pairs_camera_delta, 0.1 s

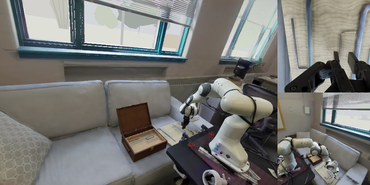R 523 409 1551, -15 93 34, -80 9 -59, 20. Camera 991, 16 -89 -43

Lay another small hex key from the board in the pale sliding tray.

position x=+0 y=+2 z=+2 rotation rx=+0.2 ry=-1.0 rz=-0.5 grip=-1
